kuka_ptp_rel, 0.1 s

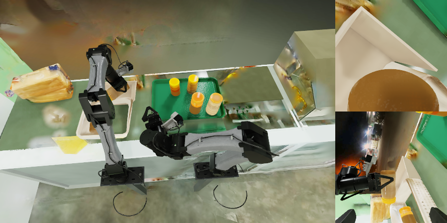R joints 79 74 46 -1 65 106, 204 57 224, 95 20 -23, -17 -25 -95, 89. L joints 5 125 126 -88 13 55, 430 228 153, 7 -21 -97, -78 -62 8, 59. Camera -175 2 897, 50 -1 -86, -6 -100 -2

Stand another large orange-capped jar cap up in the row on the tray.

R: PTP_REL {A1 0.02, A2 -0.42, A3 -0.46, A4 0.12, A5 -0.26, A6 0.04}
R: GRIP(89.3)
L: PTP_REL {A1 -0.41, A2 -0.92, A3 -1.67, A4 1.05, A5 0.87, A6 -4.38}
L: GRIP(48.3)
